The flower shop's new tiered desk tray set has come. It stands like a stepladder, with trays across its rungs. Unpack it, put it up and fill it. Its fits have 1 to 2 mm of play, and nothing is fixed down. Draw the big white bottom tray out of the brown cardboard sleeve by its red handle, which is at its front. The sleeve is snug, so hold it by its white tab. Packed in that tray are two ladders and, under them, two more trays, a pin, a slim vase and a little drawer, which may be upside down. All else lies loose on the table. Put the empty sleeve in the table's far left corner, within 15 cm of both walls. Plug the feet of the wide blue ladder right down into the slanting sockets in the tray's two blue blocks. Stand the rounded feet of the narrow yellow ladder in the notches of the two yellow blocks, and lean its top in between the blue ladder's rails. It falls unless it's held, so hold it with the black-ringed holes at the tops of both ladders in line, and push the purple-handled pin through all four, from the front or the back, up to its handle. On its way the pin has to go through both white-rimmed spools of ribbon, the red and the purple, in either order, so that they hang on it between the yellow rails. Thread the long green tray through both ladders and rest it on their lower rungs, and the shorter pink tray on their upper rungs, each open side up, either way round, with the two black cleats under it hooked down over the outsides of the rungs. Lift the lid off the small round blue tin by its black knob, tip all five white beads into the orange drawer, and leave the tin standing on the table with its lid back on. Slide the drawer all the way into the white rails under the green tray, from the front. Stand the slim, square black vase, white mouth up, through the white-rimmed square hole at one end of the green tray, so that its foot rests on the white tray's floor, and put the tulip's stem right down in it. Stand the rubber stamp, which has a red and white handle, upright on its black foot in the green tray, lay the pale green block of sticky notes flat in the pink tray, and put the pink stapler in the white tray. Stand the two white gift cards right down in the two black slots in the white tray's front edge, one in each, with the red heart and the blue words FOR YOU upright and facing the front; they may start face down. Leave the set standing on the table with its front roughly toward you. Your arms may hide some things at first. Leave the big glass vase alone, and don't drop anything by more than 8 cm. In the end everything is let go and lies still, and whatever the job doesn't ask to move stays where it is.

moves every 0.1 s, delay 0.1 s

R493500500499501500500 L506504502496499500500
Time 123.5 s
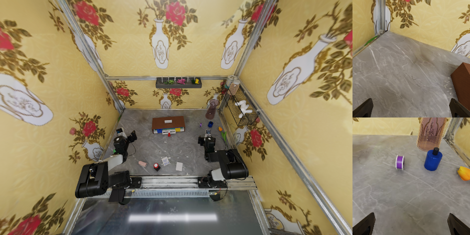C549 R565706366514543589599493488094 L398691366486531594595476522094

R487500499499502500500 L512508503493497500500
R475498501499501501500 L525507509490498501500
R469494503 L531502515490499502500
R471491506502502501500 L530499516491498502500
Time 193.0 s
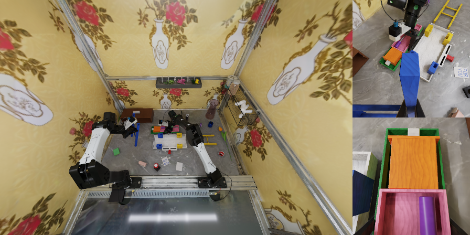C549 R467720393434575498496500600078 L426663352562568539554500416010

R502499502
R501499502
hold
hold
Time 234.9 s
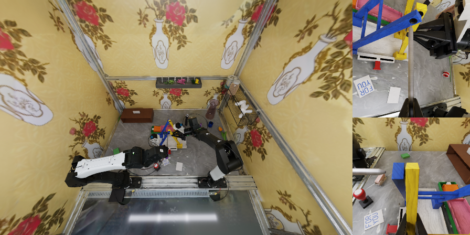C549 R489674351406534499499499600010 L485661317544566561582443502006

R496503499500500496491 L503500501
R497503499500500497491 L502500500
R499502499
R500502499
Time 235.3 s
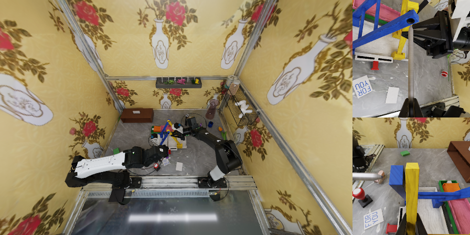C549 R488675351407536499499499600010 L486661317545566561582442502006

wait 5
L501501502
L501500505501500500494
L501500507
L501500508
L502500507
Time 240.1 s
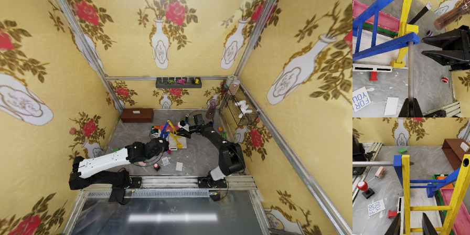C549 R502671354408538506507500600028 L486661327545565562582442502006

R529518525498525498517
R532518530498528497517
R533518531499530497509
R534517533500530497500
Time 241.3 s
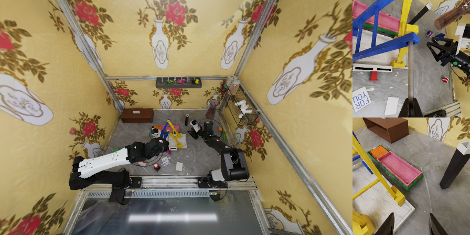C549 R530690373440550563574505567044 L486661326544565562582443502006

R542521531499533497500
R544521531500534497500
R545520530500534497500
R545519529500534497500
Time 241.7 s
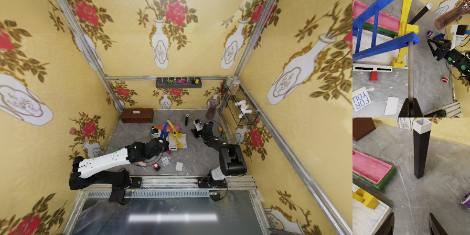C549 R541699381465556575592504540044 L486661326544565562582443502006

R544518527501533498500
R541513526502530498500
R535506524503526498500
R530500523505522498500
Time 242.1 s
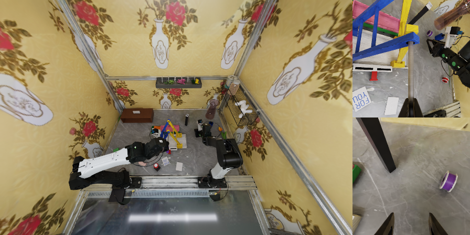C549 R549707385483561577598502520044 L486661326545565562582443502006

R526496522506519498500
R523497519505516498500
R520498516505514499500
R518497515505513499500
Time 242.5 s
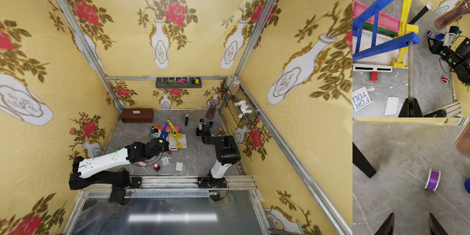C549 R554709389494561579600500508044 L486661326545565561582443502006

R515495513505511499500
R514495513505510499500
R514495513505510499500
R514497513504510499500
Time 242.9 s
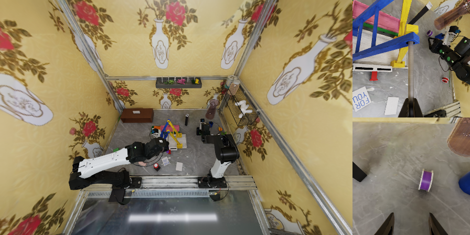C549 R556710390499561579600500502044 L486661326545565561582443502006

R513497512504509499500
R511495510505508499500
R510495508504506500500
R509494508505506500500
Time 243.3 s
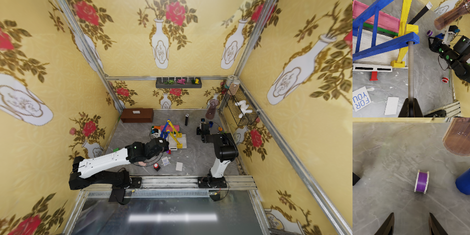C549 R557711391502562579600499499044 L486661326545565561582443502006

R508494507504505500500
R508494508505505499500
R508494507504505499500
R507495507504504499500
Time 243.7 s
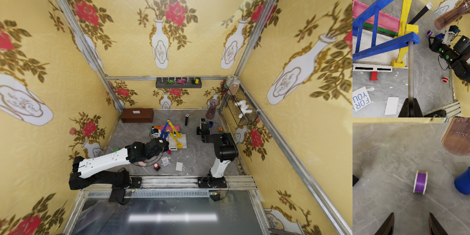C549 R558711392503561579600499497044 L486661326545565561582443502006

R505495505503503500500
R503496503502502500500
R501498501
hold
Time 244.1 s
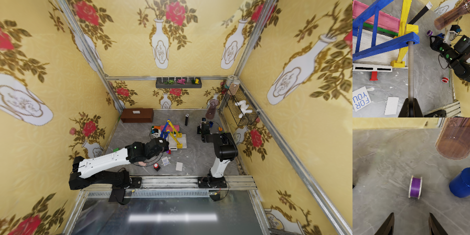C549 R559709393506558581600499494044 L486661326545565561582443502006

hold
hold
R500502503500504500500
R501504506500508500500
R500507512500510501500
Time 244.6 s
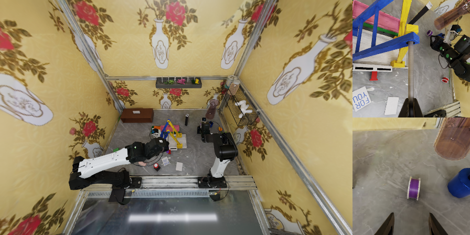C549 R560709394509558581599499490044 L486661326545565561582443502006

R498509515500511501500
R499511516500508500500
R502511514500506500500
R504510511500504500500
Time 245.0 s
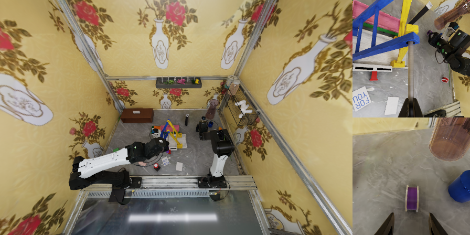C549 R560713400516558580598499481044 L486661326545565561582443502006

R503507507
R502505507
R501505506
R501506507
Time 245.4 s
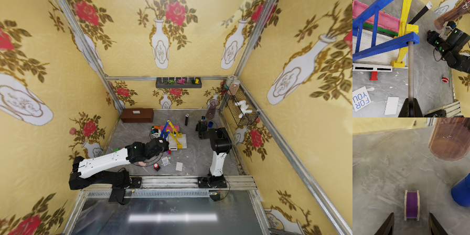C549 R561715402517558580598499480044 L486661326545565561582443502006

R502508506
R503507506
R503506505
R502504503
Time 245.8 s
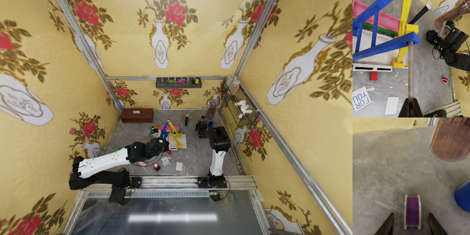C549 R561716404517558580598499479044 L486661326545565561582443502006

R500503501
R499502500
R499503500
R499503499
R499503499
R499503499
R499502499
R499502499
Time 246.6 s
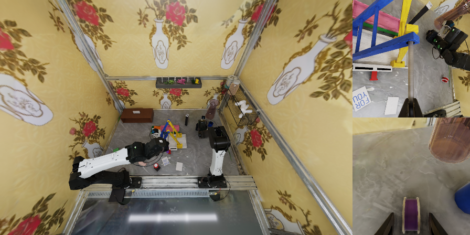C549 R562717405517558580598499479044 L486661326545565561582443502006

hold
hold
R499501499499500500460
R499501499499500500460
R499501499499500500478
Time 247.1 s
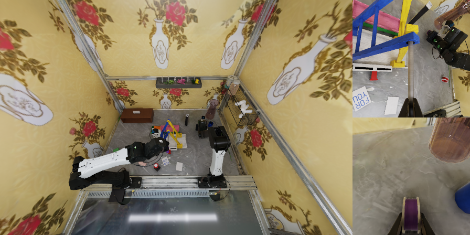C549 R562717405517558580598499479020 L486661326545565561582443502006

R500501499499500500482
R500501499499500500482
R500501499499500500482
R500496499500500500490
R500491499501500500490
R500483498502500500490
R500474498504500500490
R499468499504499500490
R498465501505498500490
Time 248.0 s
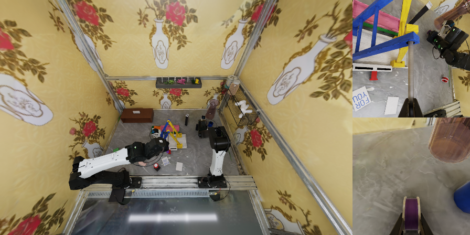C549 R562714404517557580598500479020 L486661326545565561582442502006

R492470497504494501490
R487476495502490501490
R479475488502484501490
R473474481502479501490
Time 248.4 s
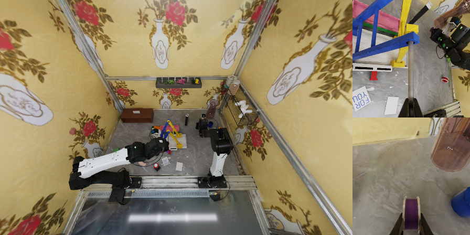C549 R559707404511555582599501486020 L486661326545565561582442502006

R468472475501474500490
R466469474502472501490
R463468473502470501490
R462471471502470501490
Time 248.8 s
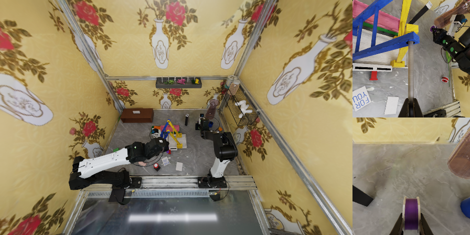C549 R551699398491554584600502510020 L486661326545565561582442502006

R462474470501469501490
R462476468501469501490
R461476467501469501490
R460475465501469501490
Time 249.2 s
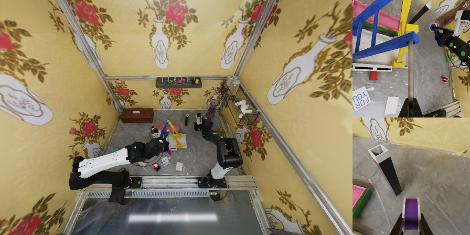C549 R541691391467552579593503537020 L486661326545565561582442502006

R460473465501468501490
R462471466501468501490
R461467468502468502490
R460464467503468503490
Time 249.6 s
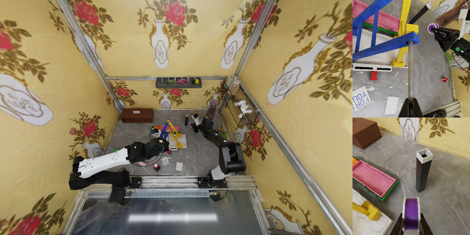C549 R532684384447553567580504560020 L486661326545565561582442502006

R460465465503468503490
R461466464503468503490
R462466463502468503490
R463466461502468503490
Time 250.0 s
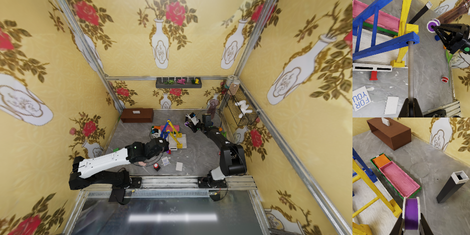C549 R520674377428550548557503582020 L486661326545565561582442502006

R464466460502468503490
R464470459501468503490
R465473460499468503490
R466476460498468503490
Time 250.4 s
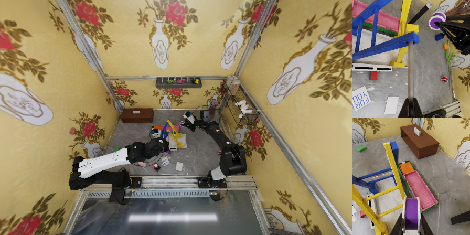C549 R510664370417547530534499594020 L486661326545565561582442502006

R469478463497470503490
R471477464498472503490
R476480468498477503490
R482483472497482503490
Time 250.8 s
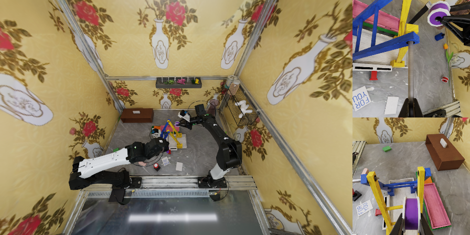C549 R501657364412547509509497600020 L486661326545565561582442502006

R490490477496488503490
R495495483496492503490
R497497486496495503490
R497497488496496503490
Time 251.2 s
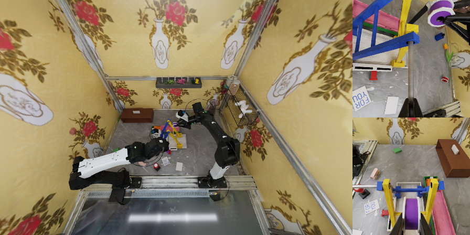C549 R499655361412547503502497600020 L486661326545565561582442502006

R497496489496496503490
R497496489496496503490
R497496491497497503490
R497497495499498502490
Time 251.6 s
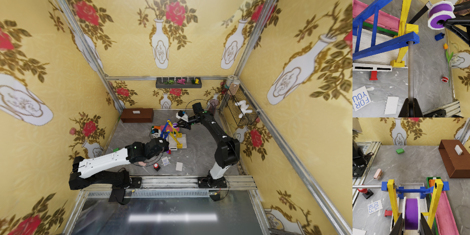C549 R498655359411546500499500600020 L486661326545565561582442502006

R498497497
R499498499
hold
hold
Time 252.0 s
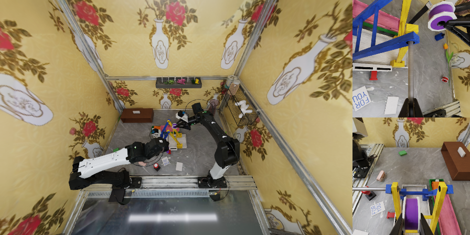C549 R497654358410544498498500600020 L486661326545565561582442502006

hold
R495501502
R489503503501501500490
R484505504
R482509505
R489511506500503499490
R491513506500504498490
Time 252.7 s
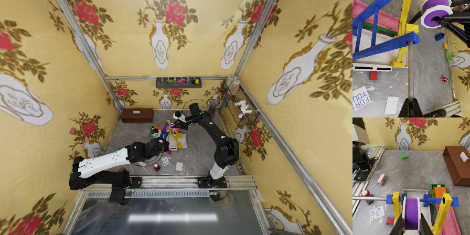C549 R492654357410542496495499600020 L486661326545565561582442502006

R492513508501504498490
R491513507501504498490
R493512507501504498490
R494512507500504497490
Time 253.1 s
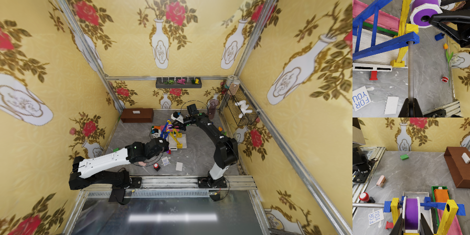C549 R489656357409542496495499600020 L486661326545565561582442502006

R495512506500504497490
R494513505500503497490
R494514505500503497490
R496514506500503497490
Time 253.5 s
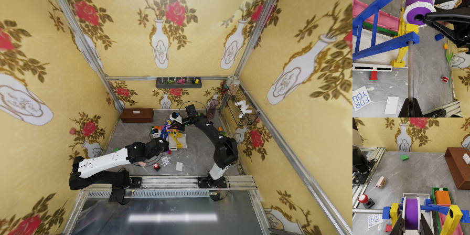C549 R487656357409542496495499600020 L486661326545565561582442502006

R499513507500504497490
R500513508500504497490
R501513508500504497490
R501512507500503497490
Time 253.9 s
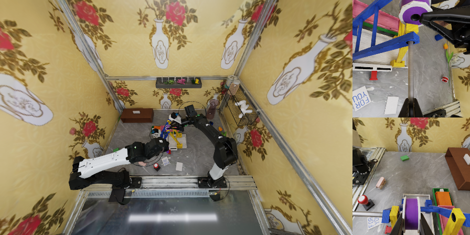C549 R486656357409542496495499600020 L486661326545565561582442502006

R501512507500503497490
R501511506500503497490
R501507504500502498490
R501503502
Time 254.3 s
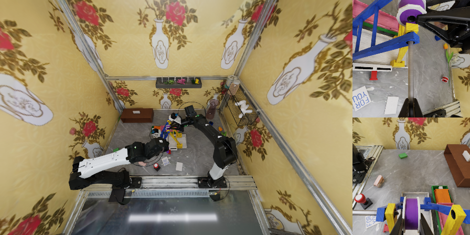C549 R486659358410544498498500600020 L486661326545565561582442502006

hold
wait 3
L500500504
L501499507
L501499512
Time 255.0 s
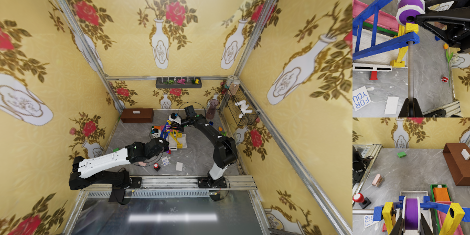C549 R486659358410544499498499600020 L485661327545565561582442502006

L502499514
L503499511
L504499509
L503499510
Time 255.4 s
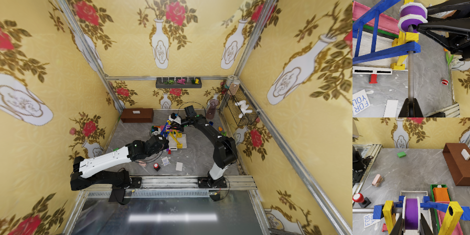C549 R486659358410544499498499600020 L485662330545565561581442503006

L503499511
L502499512
L501499512
L500499511
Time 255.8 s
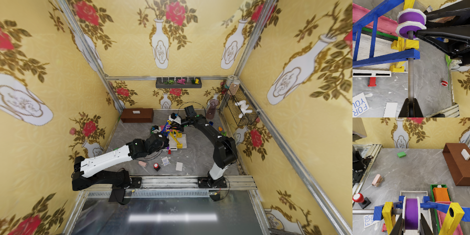C549 R486659358410544499498499600020 L486661333545565561581442503006

L501500508
L501500506
L501500504
L501499504
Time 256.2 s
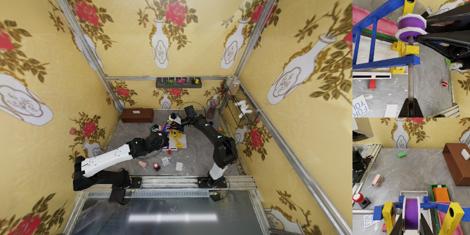C549 R486659358410544499498499600020 L485661334545565561581442502006

L501500504
L501500504
L501500503
hold
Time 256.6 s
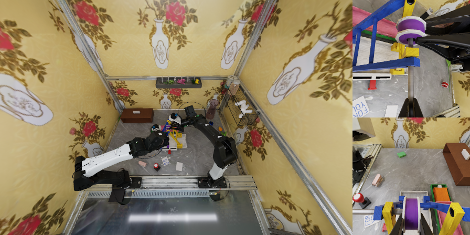C549 R486659358410544499498499600020 L486661335545565561582442502006

hold
hold
hold
R500499500500500500514
R500499500500500500514
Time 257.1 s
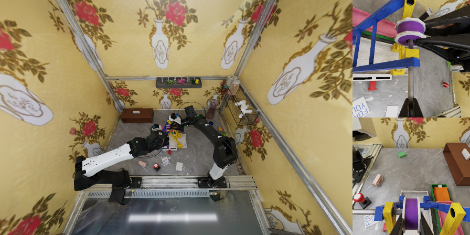C549 R486659358410544498498500600020 L486661335545565561582442502006

R500499500500500500512
hold
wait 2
R506498500
R513496498499499499500
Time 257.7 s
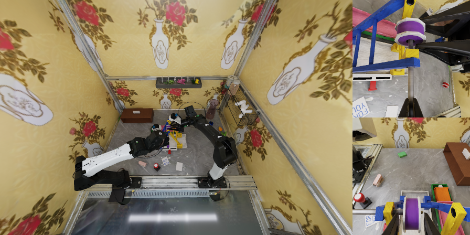C549 R486660358410545498498500600032 L486661335545565561582442502006

R521491498500499500500
R527485501
R525481503503500501500
R521480501504500501500
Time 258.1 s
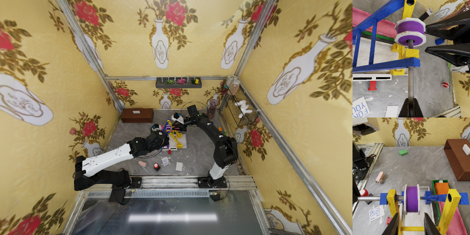C549 R493658359411545498499502600032 L486661335545565561582442502006

R512486498503499501500
R506490497
R512497494501501497500
R520502493501503494500
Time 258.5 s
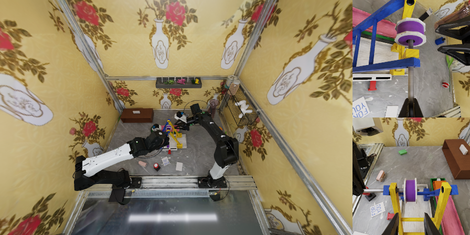C549 R496657359411546497498503600032 L486661335545565561582442502006

R532508490500506491512
R541514488499508488512
R541518487498508487506
R542520487498508485500
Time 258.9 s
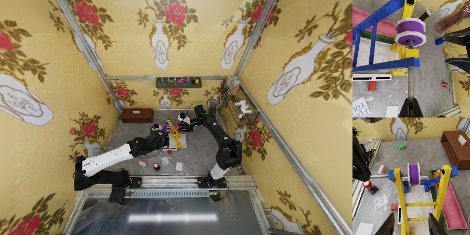C549 R507661356415552502506506600044 L486661335545565561582442502006

R543522486498508485500
R545523485497509484500
R534517488498506487500
R534517488498506487500
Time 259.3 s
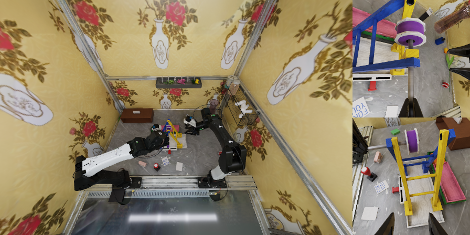C549 R518665353421561507515508599044 L486661335545565561582442502006

R536519487498506486500
R544523484497508485500
R534517487498506487500
R534517486497506487500
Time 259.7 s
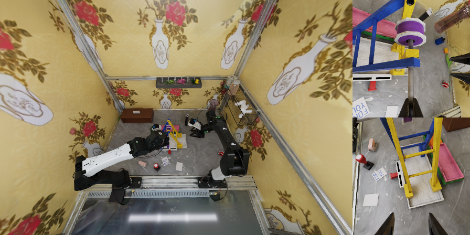C549 R529671351428568511524509597044 L486661335545565561582442502006

R537518486497506486500
R545522484496508485500
R535517487497505487500
R534517486496505487500
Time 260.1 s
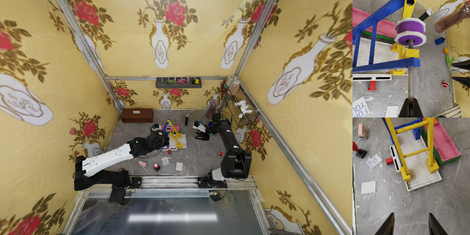C549 R539675348436576515532509594044 L486661335545565561582442502006

R536519485496505486500
R543522482495507485500
R535517484496505487500
R534516484496505487500
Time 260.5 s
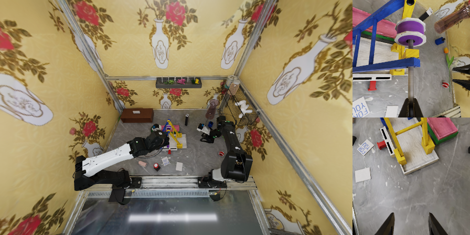C549 R550681346445582517540509591044 L486661335545565561582442502006

R537517484495505486500
R544520482494507485500
R534516484495505487500
R534517483495504487500
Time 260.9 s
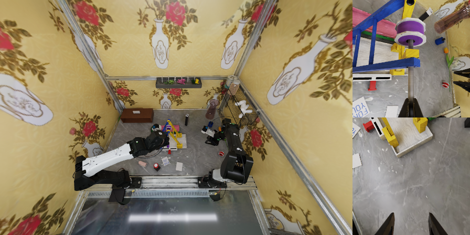C549 R561686343455587517548508587044 L486661335545565561582442502006

R537517484495505486500
R545519483495507485500
R536515487496505487500
R535516487496504486500
